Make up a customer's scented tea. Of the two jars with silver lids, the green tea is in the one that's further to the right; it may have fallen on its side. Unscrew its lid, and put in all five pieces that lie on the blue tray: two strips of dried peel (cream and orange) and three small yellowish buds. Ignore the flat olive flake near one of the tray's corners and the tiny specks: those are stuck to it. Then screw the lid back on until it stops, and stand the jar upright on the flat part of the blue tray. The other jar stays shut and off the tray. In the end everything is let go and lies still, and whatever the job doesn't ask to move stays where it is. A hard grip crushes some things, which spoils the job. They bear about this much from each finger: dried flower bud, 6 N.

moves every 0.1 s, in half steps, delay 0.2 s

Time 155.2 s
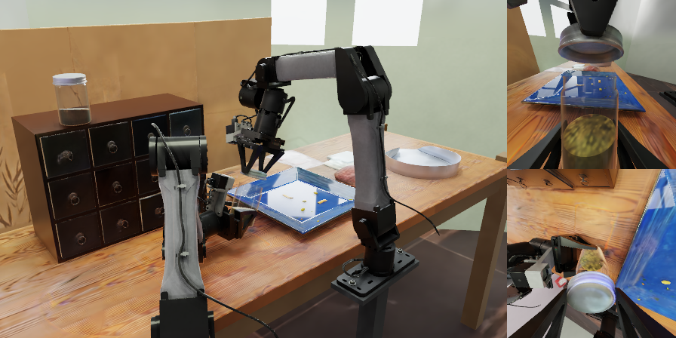C521 R500599501472592473559538571064 L496621496570502571571498430062

R503504502
R502506504
R502508504
R500508503
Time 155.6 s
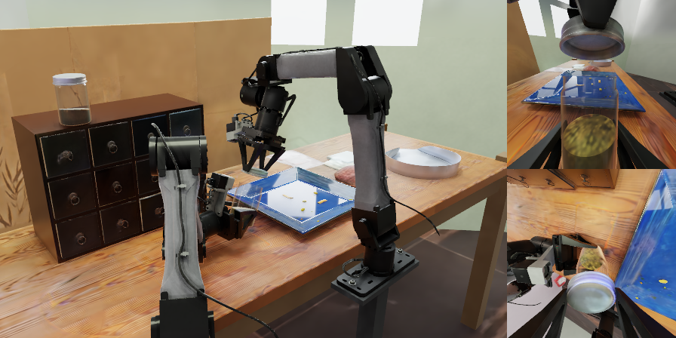C521 R501599501473592473558538572064 L496621496570502571571498430062

R500508503
R499508502
R499508502
R499506502
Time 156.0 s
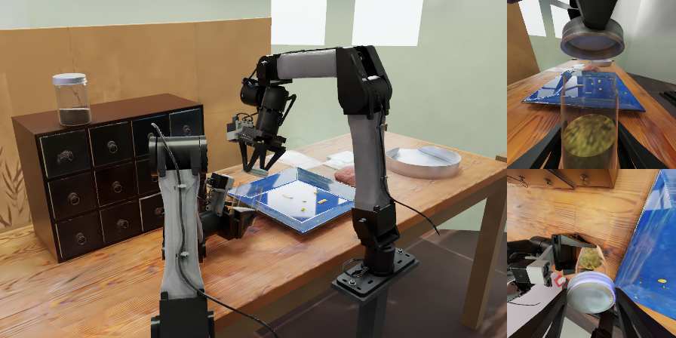C521 R501599501473592473558538572064 L496621496570502571571498430062

hold
hold
hold
hold
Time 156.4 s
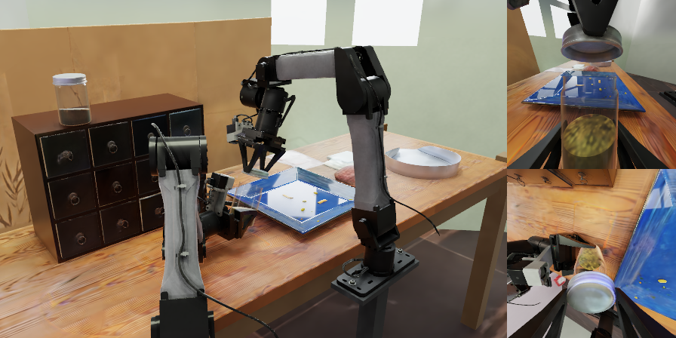C521 R501599501474592472559538571064 L496621496570502571571498430062

R506502489500512497490
R514502478500524493490
R534504448503554482490
R553498424508580476490
R560490408515602471490
R561492410516616469490
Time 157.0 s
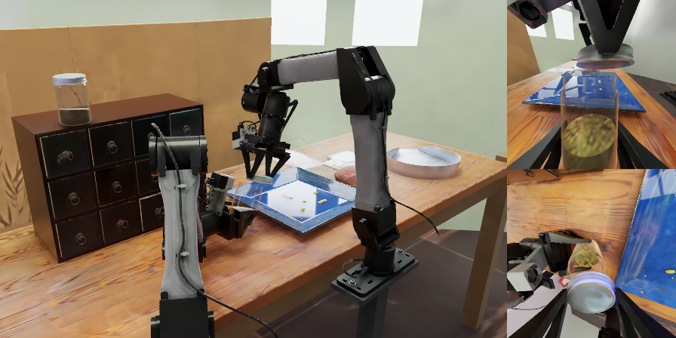C521 R506602494479594475574532559064 L496621496570502572572498430062

R562518419514626465490
R564540423512632461490
R555584444512626464490
R545616461514618468490
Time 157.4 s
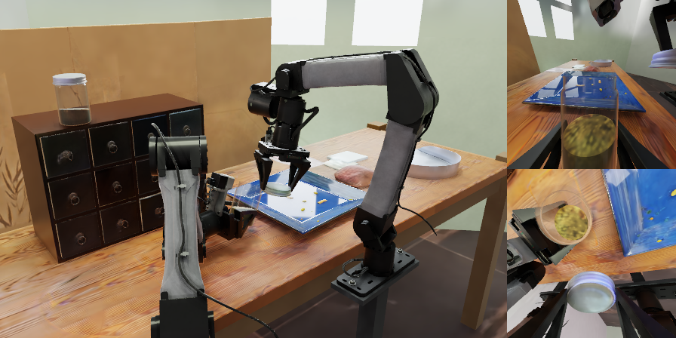C521 R516603476488599489598513517064 L496621496570502572572498430062

R528636486516594479490
R509634502517572491490
R490612513516546502490
R482594517514528508490
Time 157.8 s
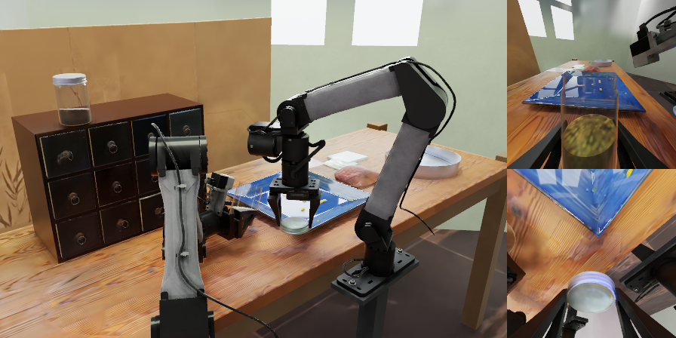C521 R524625468506600494595493471064 L496621496570502572572498430062

R478566516513516510490
R482550514511510508490
R487532510510508507490
R495520506509506504490
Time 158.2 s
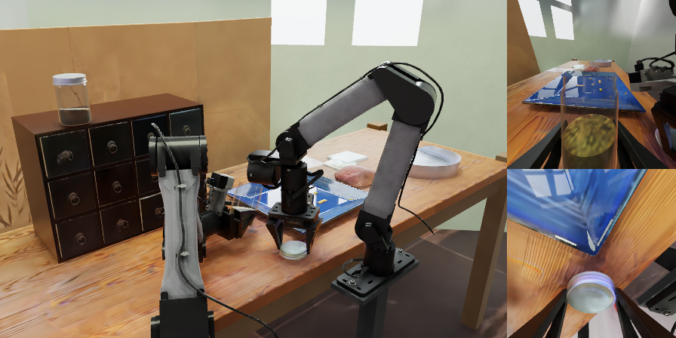C521 R522635470504600496593495464064 L496621496570502572572498430062

R502512504508504503490
R502512504506504502490
R502512504506504502490
R502512504506504502490
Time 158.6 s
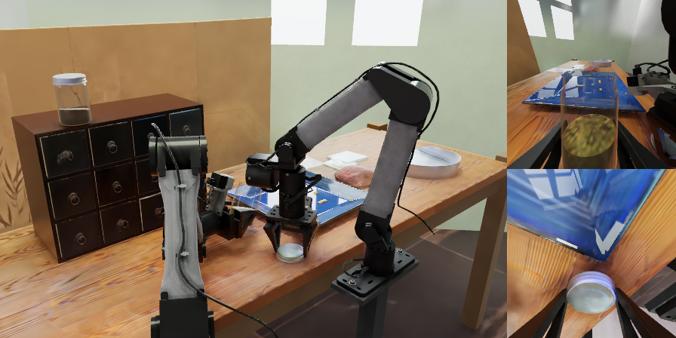C521 R522636470503600496593496463064 L496621496570502572572498430062

R505512504506502502490
R505512504506502502490
R505512504
R505512504
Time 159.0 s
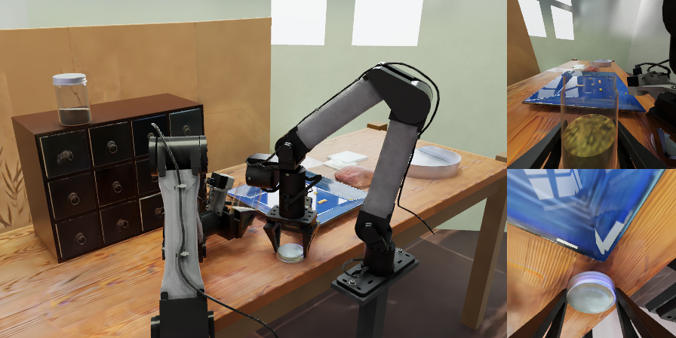C521 R522636470502600497593497462064 L496621496570502572572498430062

R505512504
R505512504
R505512504
R505512504504502501521
R505512504504502501521
R505512504504502501519
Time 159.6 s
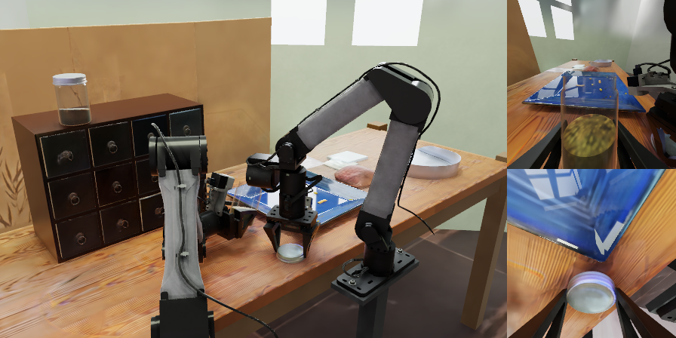C521 R522636470502600497593497462065 L496621496570502572572498430062

R506506502
R506504502
R506504502
R507490500
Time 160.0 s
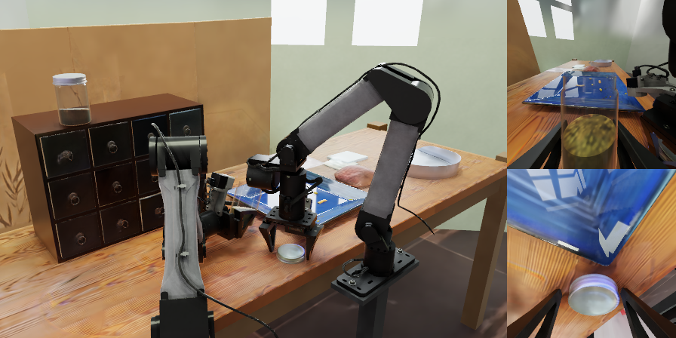C521 R521637470501600498592499462084 L496621496570502572572498430062

R507478500
R509442504
R510406507
R530394546
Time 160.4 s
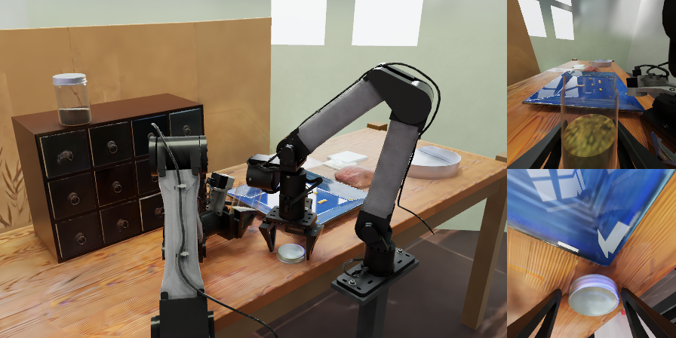C521 R522636470501600498592498462084 L496621496570502572572498430062

R559404578
R594436604497498490500
R600454609496490489500
R589466618496490492492
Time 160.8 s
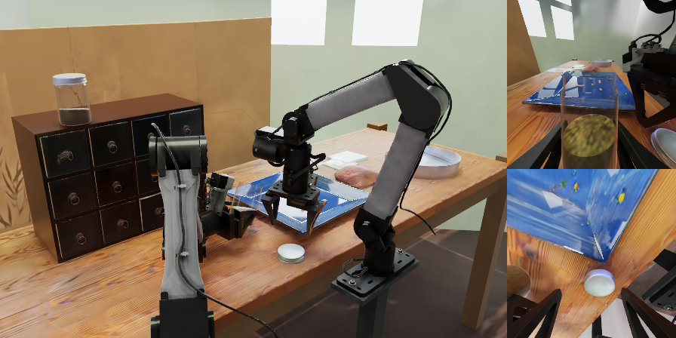C521 R526623483498600501588502453084 L496621496570502572572498430062

R574476624495494494492
R558488632495506496483
R549494638497516498488
R538500642500528500480
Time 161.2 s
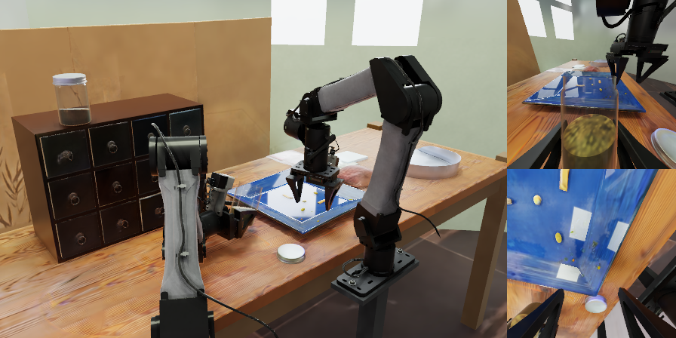C521 R539620505501600499584499445071 L496621496570502572572498430062

R529504643502536501485
R518502615504532501487
R512498587506526502495
R505492546504516501500
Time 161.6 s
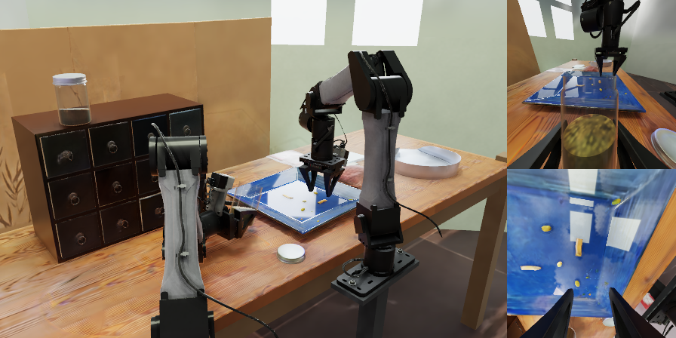C521 R545623527501600497572497431048 L496621496570502572572498430062

R502488527503510502500
R502490514502506501500
R502490511
R502490511
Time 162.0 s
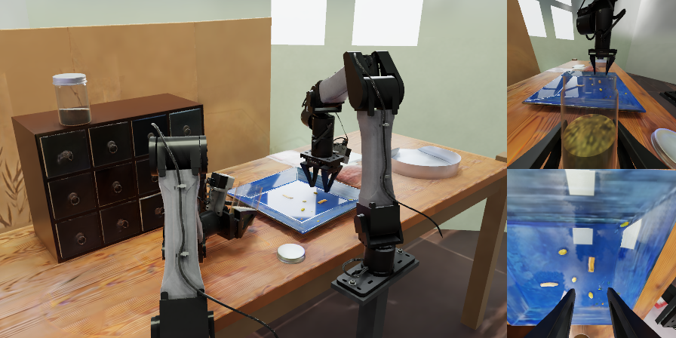C521 R545623531501600498569498427046 L496621496570502572572498430062

R502490511
R502492507
R503496500
R502500494
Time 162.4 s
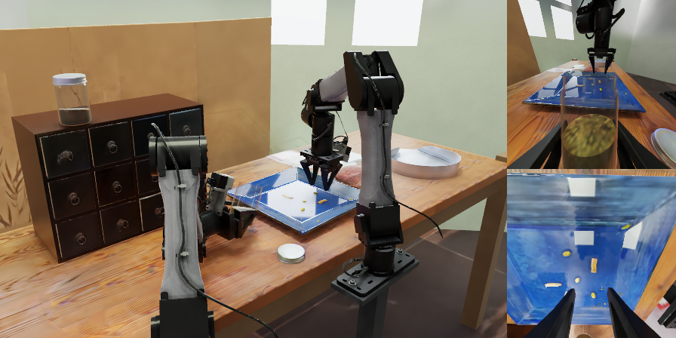C521 R545622533501600500568499426046 L496621496570502572572498430062

R500500493
R499500494
R501500496
R500500497
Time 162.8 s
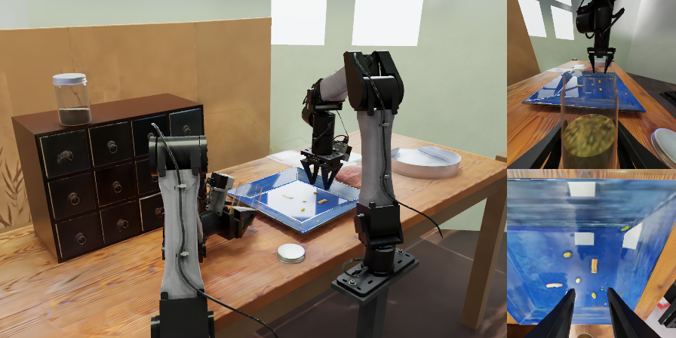C521 R546622533501600499567499426046 L496621496570502572572498430062

hold
hold
hold
R506522505500502500500
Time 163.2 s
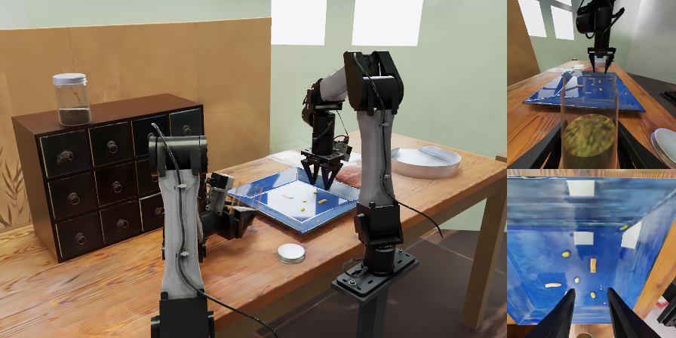C521 R546623533501600498567498426046 L496621496570502572572498430062

R514546508500504500500
R514558508
R510564507
R502554507
R498548509506500502500
R498544509506500502500
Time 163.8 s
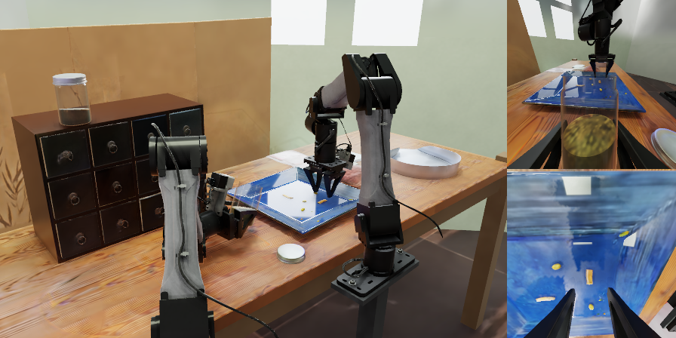C521 R548630533502600496565496424046 L496621496570502572572498430062

R498544506
R499536504
R499526504
R499518502
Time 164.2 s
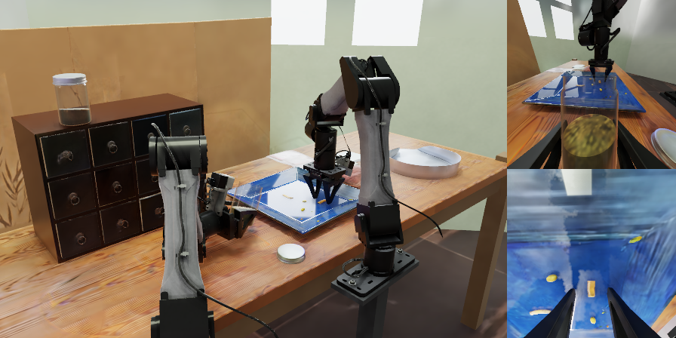C521 R548634534501600497565497424046 L496621496570502572572498430062

R499518502
R499518502
R499518502
R499518502
R499518502
R499518502
R499518502
R499518502
R500518503
R499518502
R499514502
R499510502
R499510502504498501462
R499510502504498501462
R499510502504498501481
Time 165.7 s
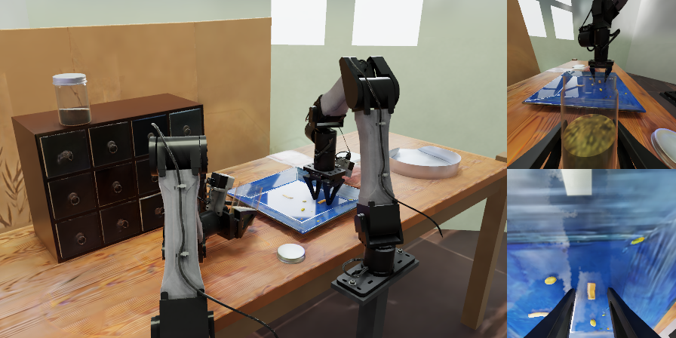C521 R548634534501600497565497424027 L496621496570502572572498430062

R500510500
R500510500
R500510500
R496482495500494503500
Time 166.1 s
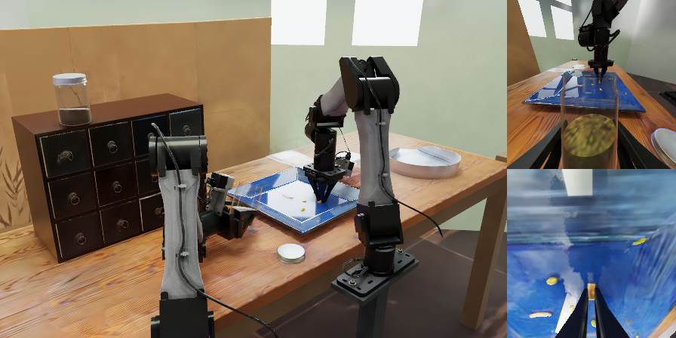C521 R548634534501600498565497424010 L496621496570502572572498430062

R492454491499490504500
R469414479497464518500
R445374463493438530500
R425346453491418541500
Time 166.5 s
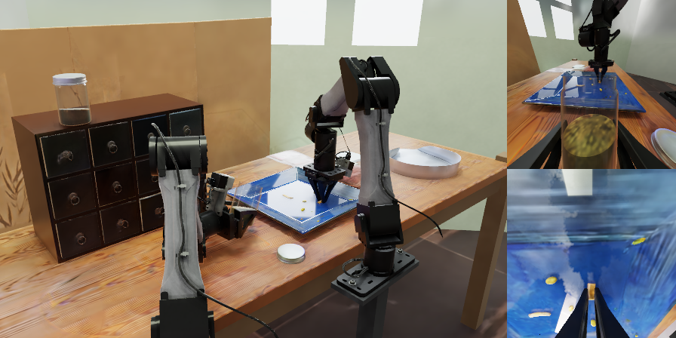C521 R548633533501600495567496426010 L496621496570502572572498430062

R414340437489410544500
R401360412484410543500
R393378393480414540500
R384402381482428534500
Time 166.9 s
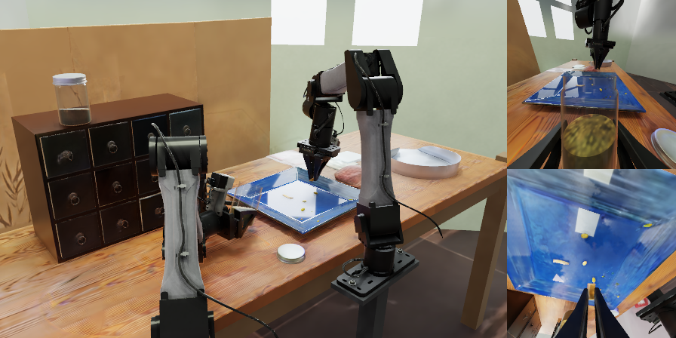C521 R535611529484598489591510460010 L496621496570502572572498430062

R379416382484442531500
R374436381488456526500
R374444389492466524500
R386458403496478522500
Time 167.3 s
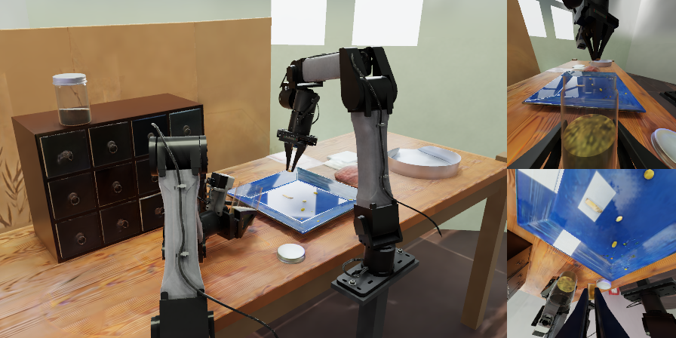C521 R519604515480595476597517486010 L496621496570502572572498430062

R396468416497486520500
R428480445499496517500
R454490468500502513500
R478490483502506511500
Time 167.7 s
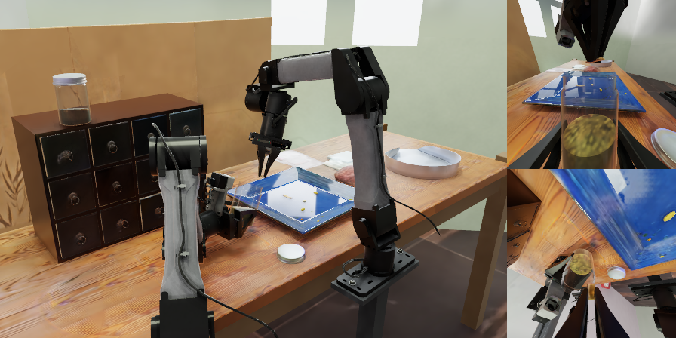C521 R502603502479593471597522500010 L496621496570502572572498430062

R486486492502504511500
R489480492502502511500
R487476490502500511500
R488476489502500511500
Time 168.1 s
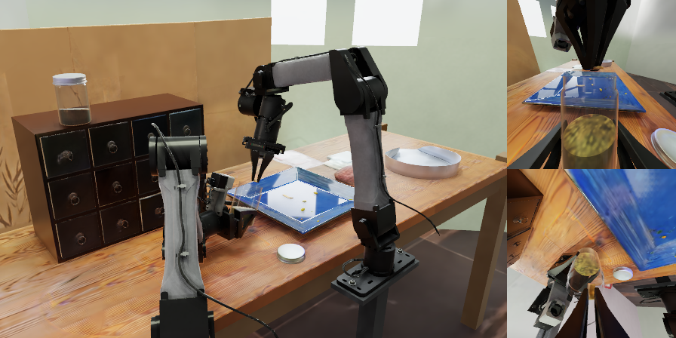C521 R501604501478593471597522497010 L496621496570502572572498430062

R488476489502500511500
R492480491503500510500
R493486492501500506500
R496496495
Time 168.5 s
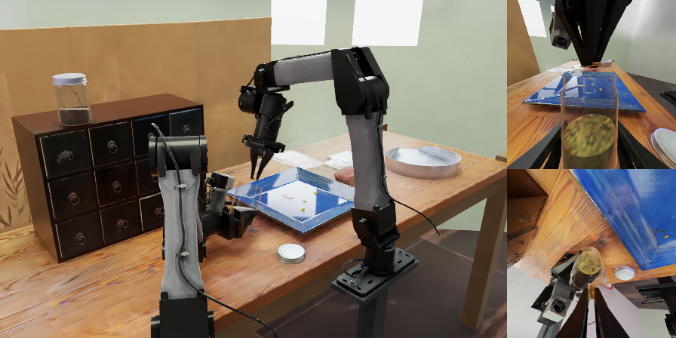C521 R500602500474592472597526497010 L496621496570502572572498430062

R497502498
R498504499
R500504500
R500504500
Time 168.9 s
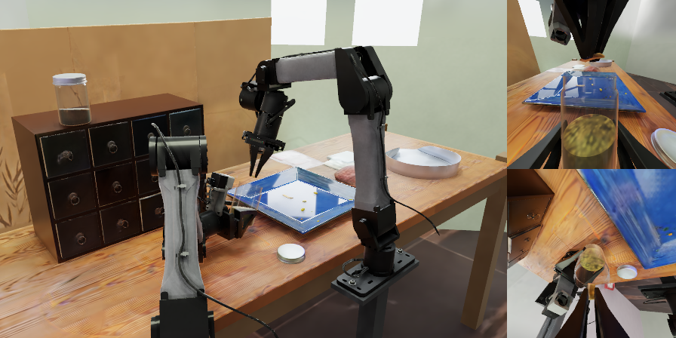C521 R500601500473592472596527497010 L496621496570502572572498430062

R500504500
R502504501
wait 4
R497518498
R492532494
R488542489
R483542489
R479542494
R480540497
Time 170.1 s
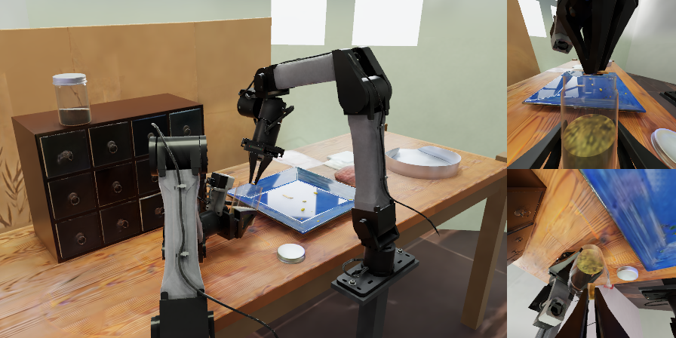C521 R499607497475592470597526497010 L496621496570502572572498430062

R484528501505502504507
R488516506503502502507
R491504508503502502505
R494502505
